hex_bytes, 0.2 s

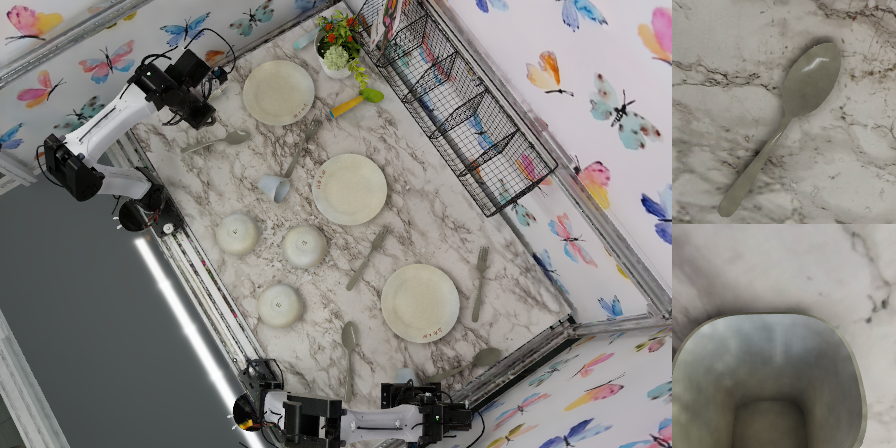R 169 1371 -81, -4 96 26, -100 -4 -1, 93. L -327 1257 581, 17 97 17, 71 0 -70, 42. Camera 1445, 0 97 23, 100 0 0

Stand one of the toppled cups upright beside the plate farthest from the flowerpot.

8148038D680080080000080080080080080080087C
